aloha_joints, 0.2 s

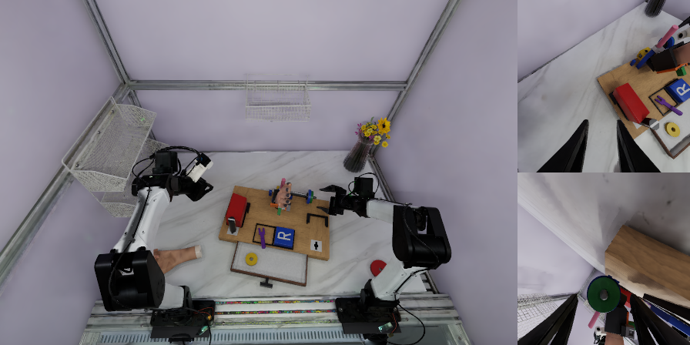R joints -4 99 48 2 -44 101, 397 -214 76, 51 66 -56, -83 20 -52, 67. L joints 5 83 73 -45 31 37, 370 243 218, 52 -49 -70, -68 -74 1, 38. Camera -119 71 883, 63 -2 -77, -2 -100 1
[0.081, 1.449, 1.266, -0.779, 0.546, 0.641, 0.40, -0.072, 1.733, 0.841, 0.028, -0.775, 1.769, 0.70]

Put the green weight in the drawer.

[0.081, 1.449, 1.266, -0.779, 0.546, 0.641, 0.39, -0.070, 1.731, 0.842, 0.031, -0.778, 1.771, 0.71]
